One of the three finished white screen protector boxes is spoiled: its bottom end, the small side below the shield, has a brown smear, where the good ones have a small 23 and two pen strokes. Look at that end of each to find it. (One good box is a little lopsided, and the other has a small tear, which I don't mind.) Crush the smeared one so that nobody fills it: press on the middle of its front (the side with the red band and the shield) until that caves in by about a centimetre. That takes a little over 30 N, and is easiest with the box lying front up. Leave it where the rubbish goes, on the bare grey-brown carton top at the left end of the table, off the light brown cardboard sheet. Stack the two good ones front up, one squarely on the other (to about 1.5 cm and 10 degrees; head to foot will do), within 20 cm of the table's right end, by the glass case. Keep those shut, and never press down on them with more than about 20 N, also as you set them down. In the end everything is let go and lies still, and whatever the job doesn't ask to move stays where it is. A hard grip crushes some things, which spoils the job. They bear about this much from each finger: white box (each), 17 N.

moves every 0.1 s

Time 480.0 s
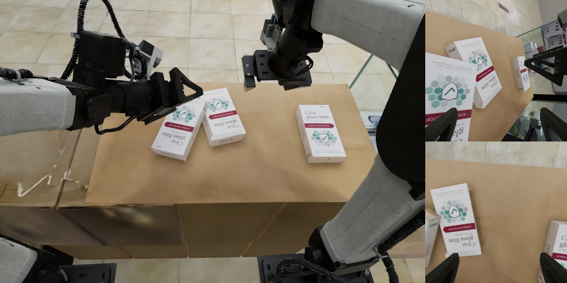C556 R531615362488595528599508514093 L486612348573552544564426479093

R494488509513485508500 L487524498504503534500
R490488508511489507500 L487524497504503534500
R489488506509492506500 L486525497504502534500
R491489504507494505500 L486525498503502535500
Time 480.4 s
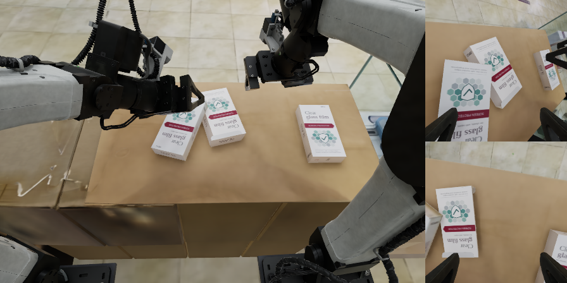C556 R531614363484594531597509522093 L485614348560565547579446473093

R492489504507495505500 L484524499503502535500
R492489503506496505500 L484524501503502535500
R494490503505497505500 L484532499501501530500
R496494503504498503500 L484536497498500525500
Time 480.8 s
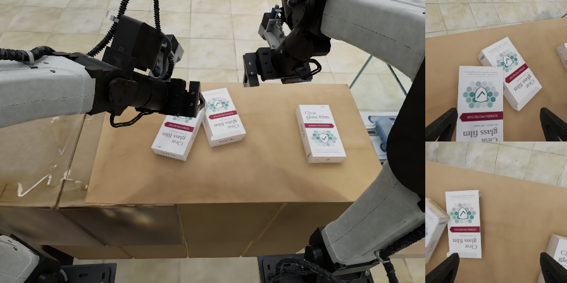C556 R529612364480591535596511526093 L483616350542574553590472467093

R498498502 L485536496497500521500
L487532495496500517500
L490531494496501513500
L491530493495501511500
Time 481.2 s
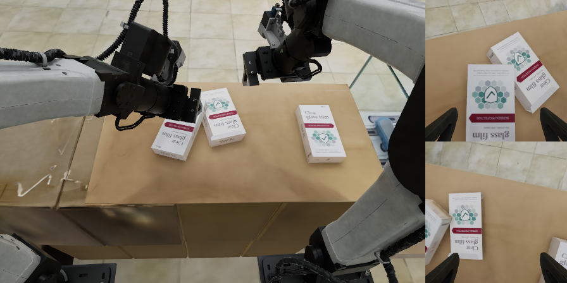C556 R529612364478591536596512527093 L482619351534577554593482467093

L492531492495501509500
L493533492494501508500
L494531492495501507500
L496526494496501507500
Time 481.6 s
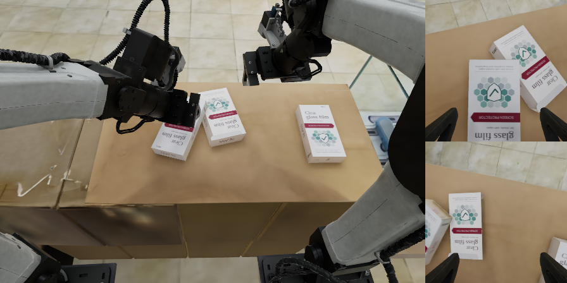C556 R529612364478591536596512527093 L481622350532578553593483468093

L496522494496501506500
L496520495496501506500
L496521494496501506500
L496521494496501506500
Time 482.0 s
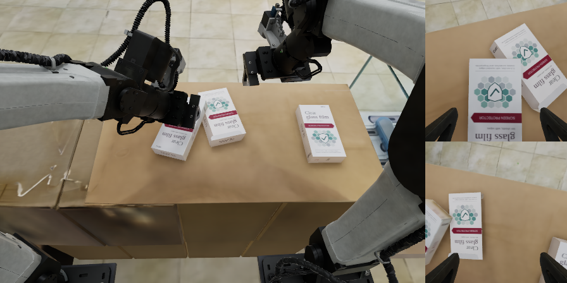C556 R529612364478591536596512527093 L481624350531579553593485468093

L496518494496501505500
L497511496498500503500
L498505498
L499502499
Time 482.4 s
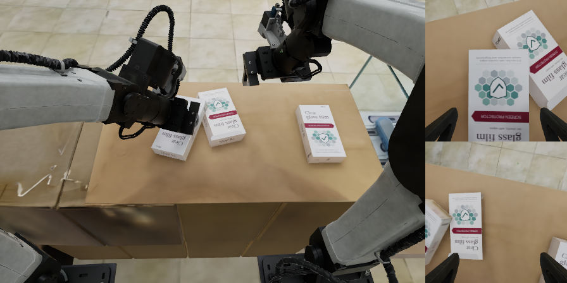C556 R529612364478591536596512527093 L480627349529581551594487468093

hold
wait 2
L501503500499500500500
L501505500
L502507500498501500500
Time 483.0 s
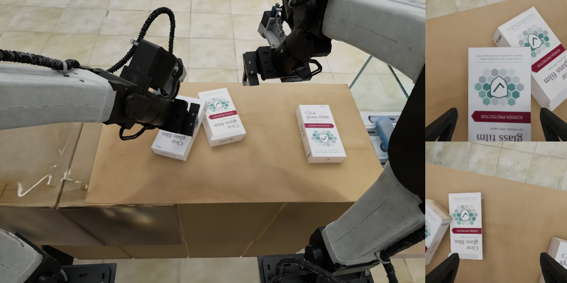C556 R529612364478591536596512527093 L480629348528582550594488468093

L502508501
L502506501
L503506501499501499500
L503506501
